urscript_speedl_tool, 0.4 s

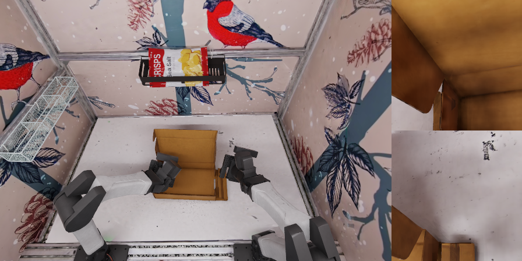R 130 807 430, -18 66 73, 95 32 -6, 67. L -188 860 439, -17 66 73, 94 32 -8, 74. Camera 887, -1 76 65, 100 2 0

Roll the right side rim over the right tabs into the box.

speedl(in_tool([-0.065, 0.027, 0.024, -0.09, -0.09, -0.01]), a=5) # right
rq_move(21) # right
speedl(in_tool([-0.001, 0.001, -0.001, 0.00, 0.00, 0.00]), a=5) # left
rq_move(0) # left
